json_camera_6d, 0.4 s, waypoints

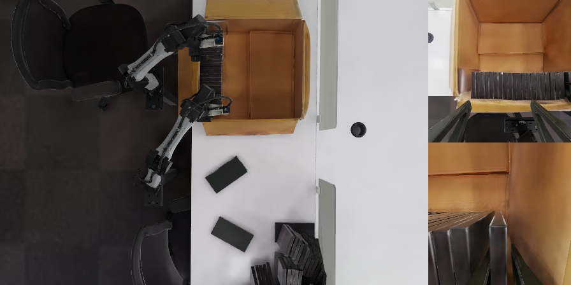R -13 -135 1826, 36 1 93, -1 100 -1, 26. L -26 -386 1674, 51 0 86, -1 100 1, 93. Camera 1991, -4 1 -100
{"right": {"position": [-0.013, -0.135, 1.826], "rotation": [0.933, 0.006, -0.360, -0.009, 1.000, -0.007], "gripper": 0.026}, "left": {"position": [-0.026, -0.386, 1.674], "rotation": [0.859, 0.010, -0.511, -0.008, 1.000, 0.005], "gripper": 0.093}}

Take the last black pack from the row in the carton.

{"right": {"position": [-0.011, -0.137, 1.826], "rotation": [0.933, 0.017, -0.360, -0.020, 1.000, -0.005], "gripper": 0.026}, "left": {"position": [-0.026, -0.386, 1.674], "rotation": [0.860, 0.013, -0.509, -0.007, 1.000, 0.013], "gripper": 0.093}}
